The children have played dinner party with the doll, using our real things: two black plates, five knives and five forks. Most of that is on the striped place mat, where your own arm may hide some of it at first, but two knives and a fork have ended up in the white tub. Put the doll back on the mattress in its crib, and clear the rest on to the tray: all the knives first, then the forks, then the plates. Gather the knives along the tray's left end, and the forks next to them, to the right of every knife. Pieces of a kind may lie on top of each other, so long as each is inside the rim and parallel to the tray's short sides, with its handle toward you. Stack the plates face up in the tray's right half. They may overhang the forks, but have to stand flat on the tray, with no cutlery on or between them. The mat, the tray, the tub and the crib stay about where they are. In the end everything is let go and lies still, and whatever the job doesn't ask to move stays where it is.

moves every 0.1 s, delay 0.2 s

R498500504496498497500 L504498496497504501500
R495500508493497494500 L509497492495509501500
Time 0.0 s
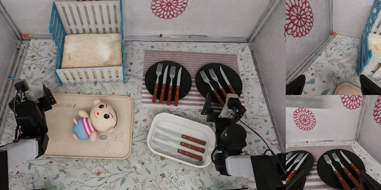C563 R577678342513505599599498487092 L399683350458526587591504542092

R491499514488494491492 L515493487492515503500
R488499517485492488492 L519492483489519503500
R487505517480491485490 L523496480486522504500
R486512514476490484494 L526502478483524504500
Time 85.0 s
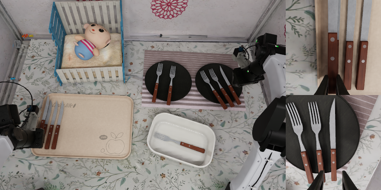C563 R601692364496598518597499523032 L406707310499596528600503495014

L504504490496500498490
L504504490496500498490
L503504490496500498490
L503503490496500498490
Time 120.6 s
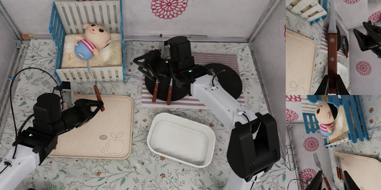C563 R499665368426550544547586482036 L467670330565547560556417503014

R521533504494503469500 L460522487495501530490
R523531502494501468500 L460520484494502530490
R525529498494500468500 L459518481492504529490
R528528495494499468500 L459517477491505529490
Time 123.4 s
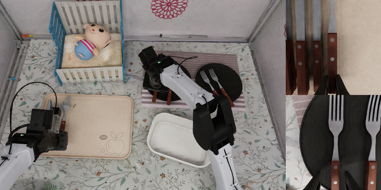C563 R519706367504596529598501482041 L426708309501595532600501495014

R506501498 L499506491496500500490
R506500498500500497500 L499505491496500500490
R507501497499500497500 L499505490495500500490
R507501497499500497500 L499505489495500500490
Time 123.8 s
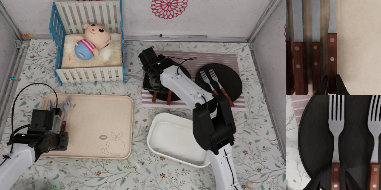C563 R519707367504596529598502482041 L426709310501595532600501495014

R507501497499500497500 L499505489495500500490
R506500497 L499504490496500500490
R505500497 L499503493497500500490
R504500497 L499502496
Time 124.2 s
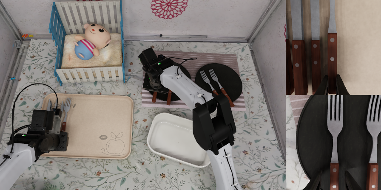C563 R520707367505596529598500483041 L426710309501595531600501495014

R503499497
R502499498
R502499498
R501499498
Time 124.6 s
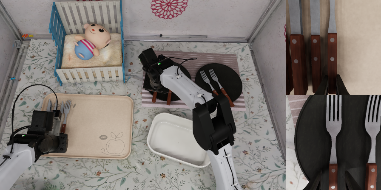C563 R520707367506595529598499483041 L426711307501596528600501495014

R501499498
R501499498
R501499498
hold
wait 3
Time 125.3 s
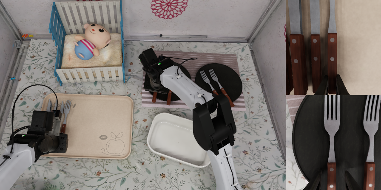C563 R521707366507596529598498483041 L426711307501596528600501495014

hold
R498499500
hold
R499499500501500501460 L500500501500500500514
R499499501501500501460 L500500501500500500508
R498498502501500501481 L500499501500500500506
R497497504502500501487 L500500501
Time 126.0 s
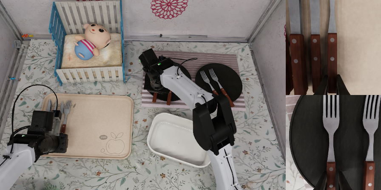C563 R521708365507596528598498483016 L426711307501596528600501495019

R497497504502500501487 L501500500
R497497504502500501487 L501499501
R498497504 L500499501
R498482504 L501485501
R498467503 L501471501
R493452505503502505490 L503452504502499498500
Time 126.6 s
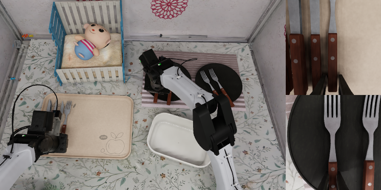C563 R521708365507596527598497483013 L426711307501596528600501495022

R489446504504503510490 L506440506504498496500
R484457502505505516490 L514452508505495490506
R479471502507507520490 L521470508505493484506
R475482502507507524490 L527487509505491480508
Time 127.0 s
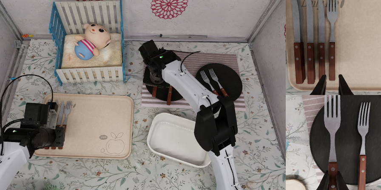C563 R518695367502595531598504482013 L426697311502594534600500495023

R472489505508508526490 L530489514507490478505
R469488508509507528490 L532486520511490476508
R467481510510507529490 L534484522512491475506
R467474510511506531490 L534481521512492473508
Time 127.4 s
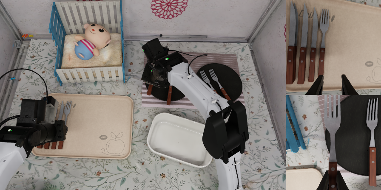C563 R513690365485592536594524477013 L432692315514591539599484504033

R467469509512505532490 L535477522512493473505
R469466506512504532490 L536474521512494472508
R469464504511503533490 L537472519512495471506
R471462501511501533490 L537470516511496471509
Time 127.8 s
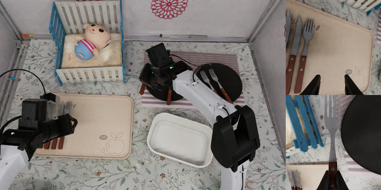C563 R506687364465584543584548474013 L441689320529582549592461510043

R472460497511499533490 L537467514510498470506
R474457492510498533490 L536464511509500470508
R476454489510496533490 L536462509508501470506
R479452484510495533490 L536461504507503470509
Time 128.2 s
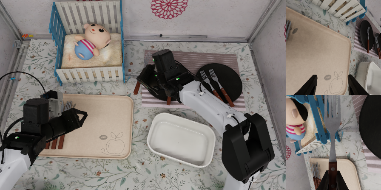C563 R501681362448571548569568475013 L449684324544570556580441511052

R481451479510493533490 L536459501507505470506
R484450473510491533490 L535458497506507470509
R487449468510489533490 L534457493505509470507
R491450465511488530490 L532457490505510472510
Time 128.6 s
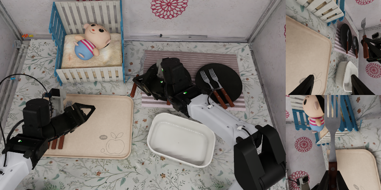C563 R497673355430552549549585480013 L458676326560554559562422508063

R493452463511488528490 L530458486504511473506
R494458470510489523490 L525463487504510478500
R497461470509489521490 L524462483503512479507
R498464467509489520490 L524460478503514478507
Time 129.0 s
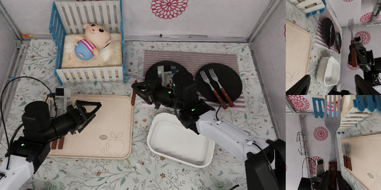C563 R496663342414527543525596488013 L466667324576534555538408504075

R500469469508490518490 L525459472502517477510
R500471473508491516490 L525459467501519477507
R498475483507493512490 L527462471501518480507
R498481490506495508490 L529465475502516483500
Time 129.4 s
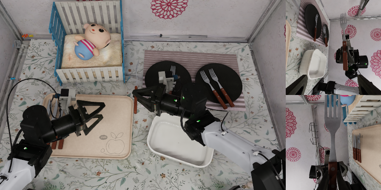C563 R496658334408514537512599493013 L472660320585520548522402503085

R497486494505497505490 L533473486503512488500
R498490496504498504490 L534483497502507492500
R498491497504499504490 L532487505503503495500
R498491497504499504490 L527483511505499496500
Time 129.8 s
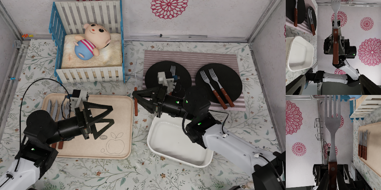C563 R496654331406506533505600496013 L482653312594506532506400503091

R498493497504499503490 L520477512507497495500
R499496497502499502490 L517477511507497495500
R499499499 L514481509506497496500
L513482508506498496500
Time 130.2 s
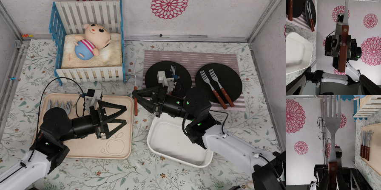C563 R495652330406502533502600499013 L491654313595506529505400505091

L512483507505498497500
R500502500 L511483507505499497500
R500503500 L511483506505499497500
R500503500 L511484506505499497500
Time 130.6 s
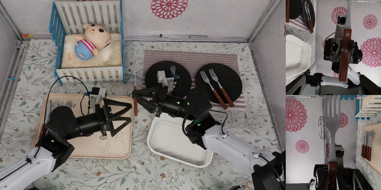C563 R495651330405501532501600500013 L494654315595506530505400505091

R500503501 L510485504505499497500
R500502501 L507484503505499496500
R500502501 L504484503505499496500
R500502501 L503483503505499496500
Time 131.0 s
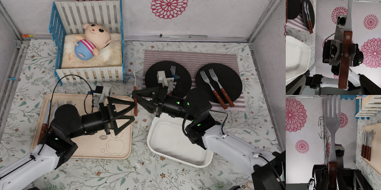C563 R495651330405501532501600500013 L497654316595506531505400505091

R500502501 L503484502505500497500
L503485502505500497500
R500502501 L503486501504500497500
L502491500503500498500
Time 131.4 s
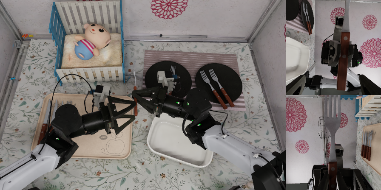C563 R495651330405501532501600500013 L497653317595505531504400503091

L501496500
hold
hold
hold
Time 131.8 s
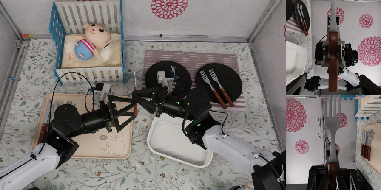C563 R495651330405502532501600499013 L498650317595502531502400500091

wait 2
L500501500499500500460
L500501500499500500460
L500501500500500500460
L500501500500500500460
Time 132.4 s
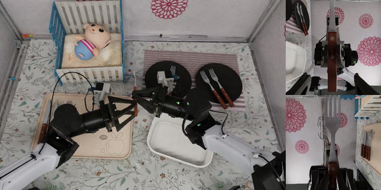C563 R495651330405502532501600499013 L498650317595502531502400500063

L500501500500500500460
L500501500500500500477
L500500500500500500487
L500500500500500500487
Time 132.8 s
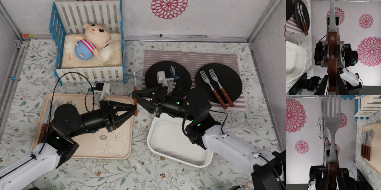C563 R495652330405502532501600499013 L498650317595502531502400500014

L500500500500500500487
R500500500501500500520
R500499500501500500520
R500499500501500500517
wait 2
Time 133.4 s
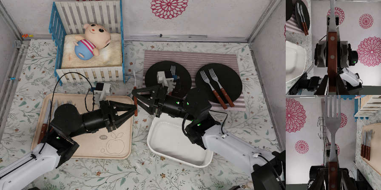C563 R495652330405502532501600499032 L498650317595502531502400500014

hold
R513500497501500499500 L487500496
R527500495500501498500 L475501492500499501490
R528505508499504494500 L467507495501496505490
R522508521497507490500 L466514499501494509490
R511510524497507489500 L475519501500496511490
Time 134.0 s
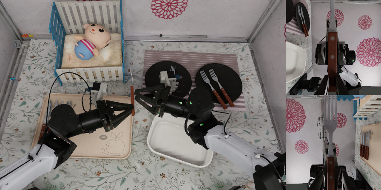C563 R499652331406503533502600499032 L494649317594501534502400499014

R504512531495508486500 L481529505498495514490
R502520537494509484500 L484533507498494516490
R503524540493511483500 L485530509499493516490
R506529542492512480500 L481527512501491518490
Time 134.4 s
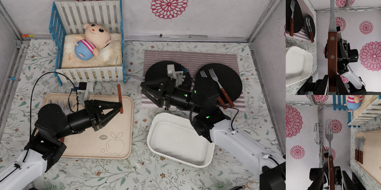C563 R502652338408511538511599498032 L486652319591508541510401498014

R508531541492512478500 L478524514502490520490
R509526532493510481500 L481517512503491517490
R513530530492510479505 L478520510502492520490
R515535529491510476505 L474524509502492522490
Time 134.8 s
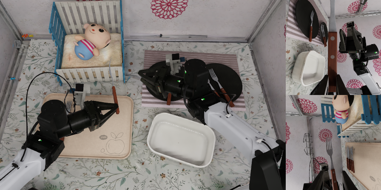C563 R502656351415527545527596492032 L482660323585523548526403500014

R518536531491509472500 L469527508501492526490
R521538528491508470500 L467528505501492528490
R526539520489506469500 L466529500499494529490
R529541515488505468500 L464529497498496529490
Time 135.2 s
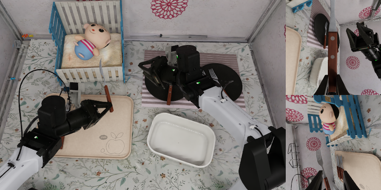C563 R504662362426546550545588485036 L476666327575538555544410502014

R531540508488503468500 L462529493497497530490
R533540503487502468500 L461528490496499530490
R535537497486500468500 L461526486495501530490
R537534494486498468500 L460524483494502530490
